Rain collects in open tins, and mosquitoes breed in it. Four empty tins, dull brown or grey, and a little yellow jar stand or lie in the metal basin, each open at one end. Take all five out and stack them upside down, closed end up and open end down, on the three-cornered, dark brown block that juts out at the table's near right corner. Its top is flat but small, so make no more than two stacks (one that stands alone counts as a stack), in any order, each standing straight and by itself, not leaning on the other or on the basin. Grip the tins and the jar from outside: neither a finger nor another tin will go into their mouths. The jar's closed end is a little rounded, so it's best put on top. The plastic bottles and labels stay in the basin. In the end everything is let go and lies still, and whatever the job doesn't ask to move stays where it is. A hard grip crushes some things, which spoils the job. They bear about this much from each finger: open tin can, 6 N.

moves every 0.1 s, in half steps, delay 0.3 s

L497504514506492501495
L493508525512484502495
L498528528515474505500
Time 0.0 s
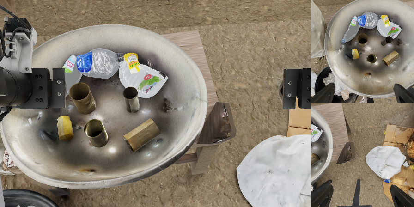C563 R571622323501588548600500498092 L441620321497586551600503501092

L503536527521466508500
L509540518529456510500
L505536515535448511500
L505536515538440512500
L505534517542436513500
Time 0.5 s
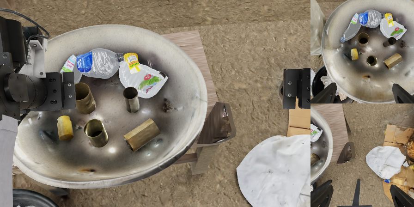C563 R571622323501588548600500498092 L444630323490586551599505511088

L504536519545434511500
L501538516545434511500
L499536516547432509500
L499538514547434509500
L499546514543434509500
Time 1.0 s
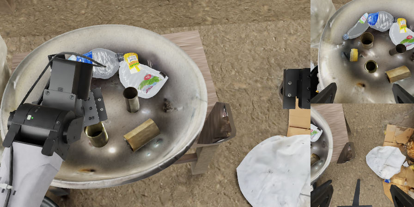C563 R571622323501588548600500498092 L451646323468577555592512537088

L498554512541434510500
L496556507540436512500
L495556503540438514500
L498558508538444514500
L500558510536450513500
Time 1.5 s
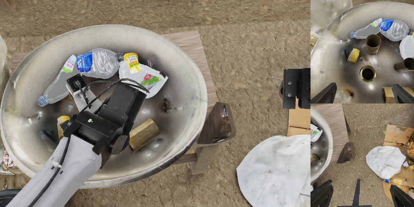C563 R571622323501588548600500498092 L455659324446565553575510565088

L496536509532462513500
L498524512526474511500
L499512516522484511500
L501514516516490511500
L501514516512494511500
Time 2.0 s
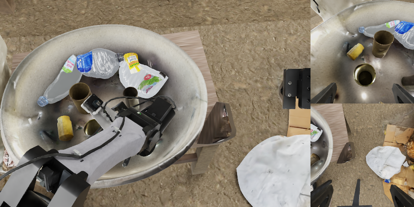C563 R571622323501588548600500498092 L457675325429555544555504584088

L501508515510496510500
L500496512508496510500
L494494509506498511500
L490492508506498511500
L485494505504498513500
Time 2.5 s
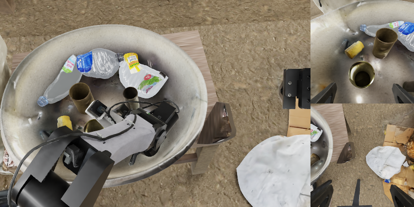C563 R571622323501588548600500498092 L458681326426553542551502586088

L481498502501498515500
L478502498499498514500
L476502497499498516500
L475498495497498516500
L475496493497500516500
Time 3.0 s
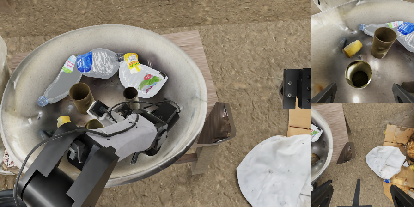C563 R571622323501588548600500498092 L459682327427553543550500586088

L477494491497500516500
L478494489495500517500
L479492492495500517500
L479494492495500515500
L484496491493500513500
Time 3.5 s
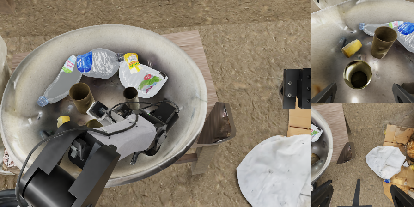C563 R571622323501588548600500498092 L458683328426552543550499587088

L488498489494500509500
L493498493495500505500
L497500495
hold
hold
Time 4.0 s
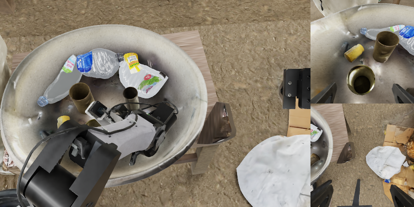C563 R571622323501588548600500498092 L456682327423548543550503587088

hold
hold
L499518514505502497500
L499534526509504498500
L491546527509504498500
L490544529511502498500
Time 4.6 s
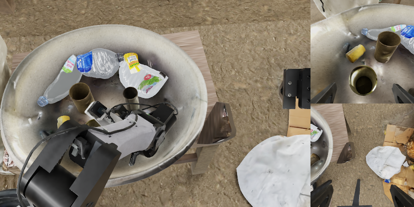C563 R571622323501588548600500498092 L455682327423548542550505587088

L493532527511502496500
L496524528511502496500
L502516523511502496500
L502512521511500496500
L501512516509500498500
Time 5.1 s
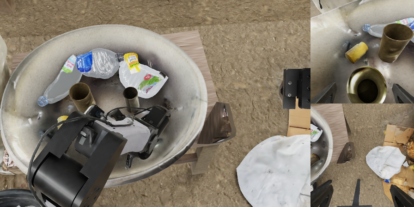C563 R571622323501588548600500498092 L451690328422547541550508586088

L497512514509500498500
L496512511509500498500
L496512511509500498500
L497510514509500498500
L501506515509500498500
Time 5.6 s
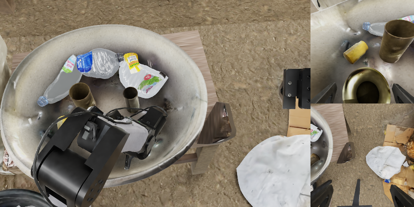C563 R571622323501588548600500498092 L449694328421546541550509586088

L505502513509500496500
L507498514509500496500
L507498514511500496500
L507498514511500496500
L507498514509500496500
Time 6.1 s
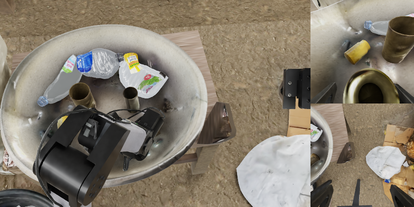C563 R571622323501588548600500498092 L448695328421546540550511586088

L506498511509500496500
L504498509507500495500
L505498507
hold
hold
hold
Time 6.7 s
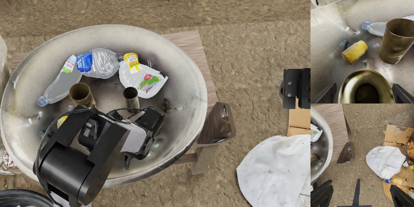C563 R571622323501588548600500498092 L449695330421546542550506587088

L500498500500500500466
L500498500500500500466
L500498500500500500483
hold
hold
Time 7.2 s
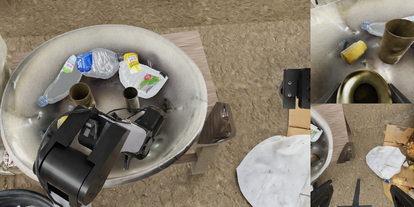C563 R571622323501588548600500498092 L449695330422545542550506587057

hold
L500500500500500500460
L500500500500500500460
L500500500500500500460
hold
hold
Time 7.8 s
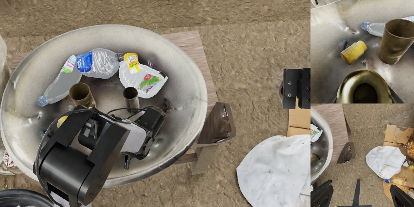C563 R571622323501588548600500498092 L449695330422545542550506587056

R490502508504496501489 L499490494494500501490
R479502514506490501489 L496482489489500502490
R459508522511482504494 L502466490489500492490
R437508530516472509500 L507452493489500484490
R418510533523466517500 L511448496488500469490
R408506533529460520500 L514454501490500459490
R427494526529468518500 L513474498489500465490
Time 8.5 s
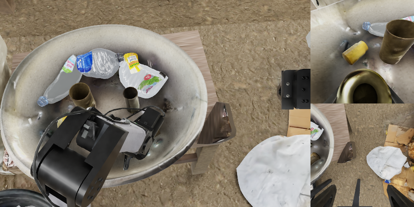C563 R568626325498588547600501503082 L449692328422548541550507587056

R425492528533466521500 L515482497487500463490
R421494529534462525500 L520484500486500456490
R407504528535454529500 L522476502488500447490
R402502529538452532500 L525470505491500441490
R400498531540450533500 L530470504492502439490
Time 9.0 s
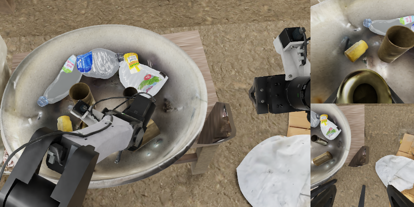C563 R554632328479583552597511521082 L449687328433565536548501588056

R400492531544448533500 L534474503490502439490
R400488531544448533500 L538474504490504439490
R401486527544446533500 L542470506492504437490
R401484525545446531500 L544468507495504436490
R404488523544446533500 L545464509496504436490
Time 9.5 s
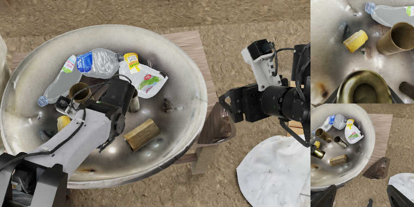C563 R538641332452570553586524546082 L449682328455584530541490591056

R404498522540444533500 L549462512497504434490
R406502520536444532500 L551458512499504434490
R407498516536444532500 L551456512499504434490
R408494512538444532500 L553454513499504433490
R409498506535444531500 L554454515501504433490
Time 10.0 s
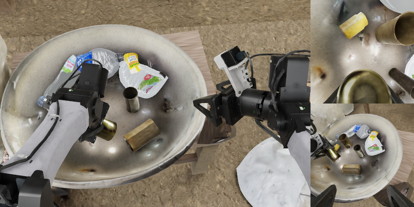C563 R522646335428552545565528571082 L452679328484596524532482593056

R409502504533446531500 L554456515501506433490
R410508500525448526500 L556460515501506435490
R409512498520452522500 L556462517499506434490
R429500496517462518500 L552470516500506447490
R430488502517468516500 L550468516501506445490
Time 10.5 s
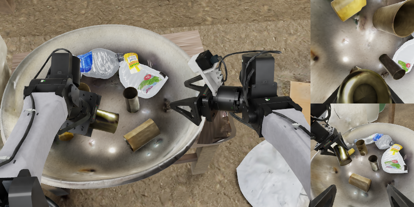C563 R507652338412537529540528587082 L454675329511597522521476595056

R431478507518470514500 L550466516501506443490
R442476505516474511500 L543466519502504449490
R463478501512482511500 L545464519502504447490
R482476498510488510500 L549460520504504442490
R488476500510490510500 L549458522503502435490
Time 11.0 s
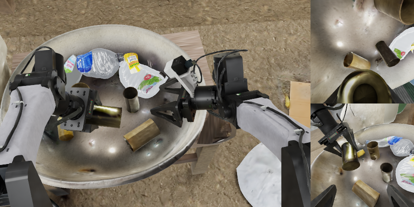C563 R492658338406532511521527594082 L458673331537591519512475596056

R488478498509490508500 L549458522504500431490
R489480496507490507500 L551456522504500429490
R489480496507490507500 L550454524504500429490
R490482498507492507500 L549456528504498431490
R492488498505494505500 L547456532505496436490
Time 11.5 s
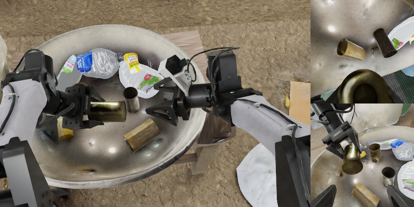C563 R491657338405530511519526595082 L462672332559578518502476597056

R496494499 L539456528506498448490
L535458527507498456490
L532462525507498465490
L534466523507498467490
L536470522504500468490
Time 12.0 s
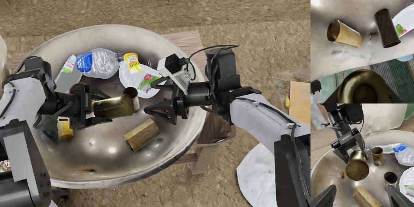C563 R490655338404527508514524596082 L467671334576563517495480598056

L535474517504500470490
L532476515504502472490
L528474512503502474490
L527476509503502476490
L525476509503502476490
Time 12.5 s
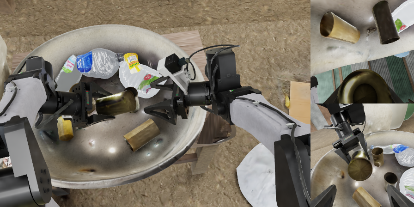C563 R489655338404527508514524596082 L468670336579558519492480598056

L525474509504502478490
L521476508504500480490
L516476509505500483490
L511480506505500487490
L507486504502500490490
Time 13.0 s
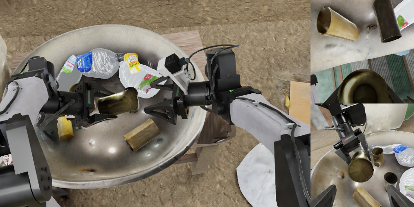C563 R489655338404527508514523596082 L470669336582555518492481598056

L504492503
L502496502
hold
hold
hold
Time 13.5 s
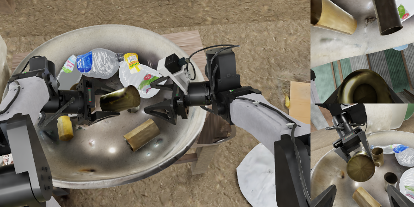C563 R489655338404527508514523596082 L471667337585549519490480597056

R482500507498502498500
R463500513497504495500
R451502513497502493500
R453504513497504495500
R463506511497504495500
R473506511496504497500
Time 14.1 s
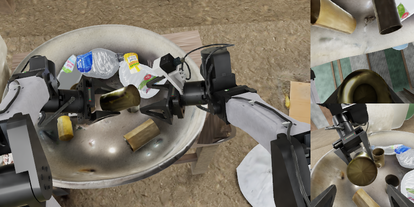C563 R484655338404528506513523597082 L471667337585549519490479597056

R479502512496504497500
R484500511496504497500
R486502509
R485504505
R485508505496504497500
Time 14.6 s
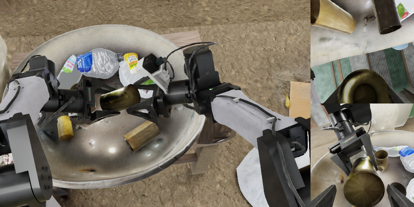C563 R478656338405530504512523597082 L471667337585549519490479597056

R483506505
R490504508
R496500509
R500498510
R500496510
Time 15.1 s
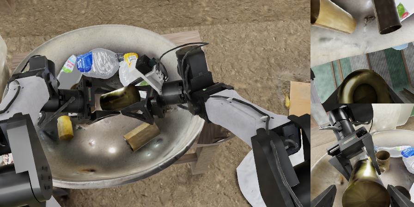C563 R475657337405531503511523597082 L471667337585549519490479597056

R500496510
R500498508
R501500506
hold
hold
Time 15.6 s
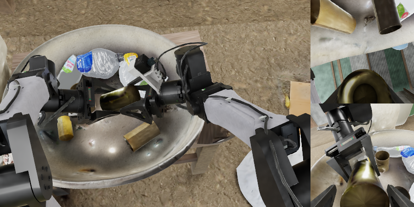C563 R474657338405531505512523596082 L471667337585549519490479597056

hold
hold
R500498500500498500472
R500498500500498500472
R500500498500498500486
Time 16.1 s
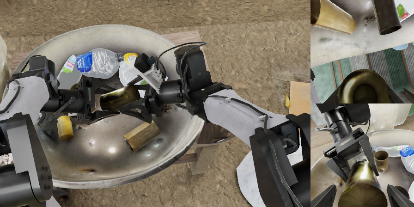C563 R474657339405532505513524596082 L471667337585550519490479597056

R501502496
R501502496
R501502496
R501502496
R501502494
R501502494
R499502494
R501502494
R501502496
R501502496
R499502496
R499500496
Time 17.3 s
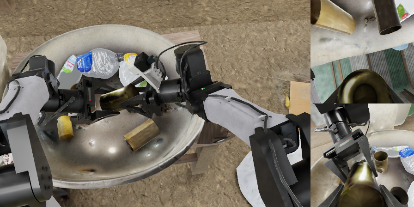C563 R474657339405532506514524596056 L471667337585550519490480597056

R501500496
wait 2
R499500496
hold
R500500498500500500460 L500500500502500500519
R500500498498500500460 L500500500502500500519
R500500498498500502460 L500500500502500500517
hold
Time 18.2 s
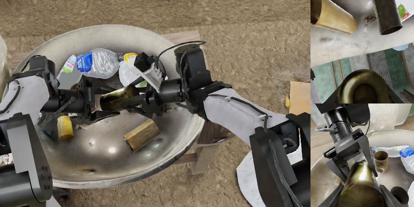C563 R474657339405532505513524596056 L471667337585550519490480597057

R501500506
R501500506
R499500506 L494496489500504500500
R499500504 L489490475498506500500
R499500504 L467486473495504503500
R501500504 L445480477493502507500
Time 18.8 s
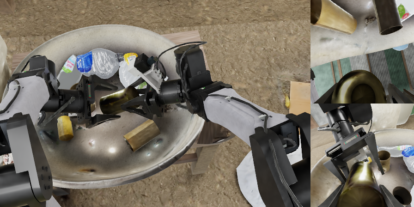C563 R474657338405531503511525596056 L471667337585550519490480597074

R513502505500506498490 L425476489496498522500
R525504505499508494490 L420482490495498534500
R550502506500514488490 L435494491495500546500
R573496511501520484490 L444498495494502552500
R594486509505524476490 L455500499495502554500
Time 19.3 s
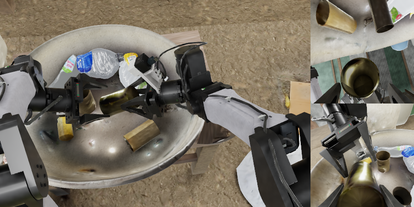C563 R475658338405531503512526596056 L462662336581555520491477597074

R599470504510522471490 L463498503499502555500
R584468497512518472490 L471496502499500547500
R585472493511514467490 L474498509501498547500
R589476493512512462490 L468498518502498549500
R581474494511510464490 L469496520505496546500
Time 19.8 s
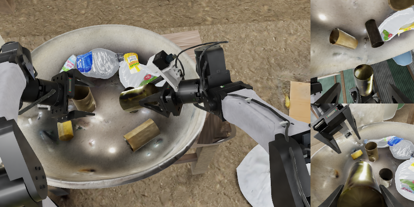C563 R490657342410541517528523593056 L456664337564575518499478597074

R584462497512508462490 L469492524509496549513
R589458493512506460490 L466492526510496551513
R583460492510504461490 L466490526511496547507
R588464489508502459490 L465490530511496549500
R591468486507498456490 L463490531512496551500
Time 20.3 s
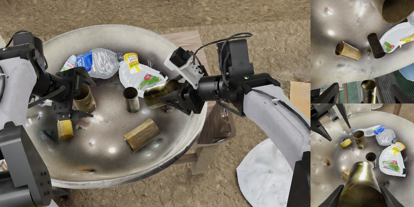C563 R504655344421556526539513591056 L455666338546587515506480598087

R585470484504498460490 L465486532513496547500
R591478486502494458490 L465486532513494549500
R593486484498492457490 L461484533514494552500
R587492485496492460490 L463484533515494548500
R588512489490490459490 L462484535514494550500
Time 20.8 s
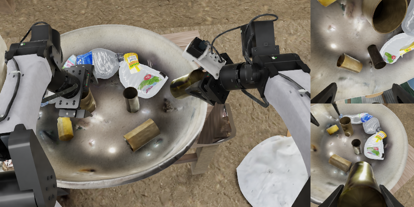C563 R519650347436570532543499590056 L454668340526595515513481597087

R590526489486486456490 L460484537516494552500
R580526487486486460490 L462484535515494548500
R576538487483480462490 L462486537514494552500
R573548484481474462490 L460490537513494556500
R556544483482476468490 L462490535513494549500
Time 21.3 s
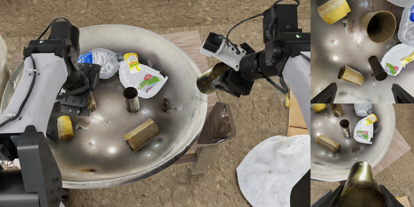C563 R535652351451582531540490591056 L453670343504599516520483597087

R549554481480472467490 L462496537512494551500
R540558484480466467490 L458502538511492557500
R532568492482462468490 L460504539512494562500
R524580495481460472490 L462504537512494562500
R517562487482468476490 L459498533512492553500
